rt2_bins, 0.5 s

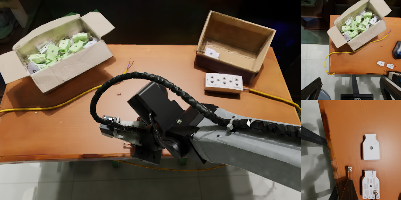R 200 31 24, 10 47 -87, 98 -22 -1, 0. L 274 277 303, 45 0 -89, 2 -100 1, 93. Camera 54 5 553, 45 -3 -89, -3 -100 2

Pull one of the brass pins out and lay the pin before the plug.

0 128 129 123 128 128 128 255 128 128 128 128 128 128 0
